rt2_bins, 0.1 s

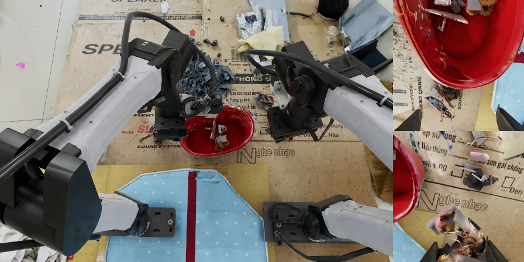R 209 -141 130, 4 1 -100, 23 -97 0, 45. L 228 117 133, -4 -6 -100, -99 -10 4, 74. Camera -10 34 716, 35 5 -94, 2 -100 -5

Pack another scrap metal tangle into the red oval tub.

0 134 143 133 127 128 92 255 130 139 127 129 128 165 47
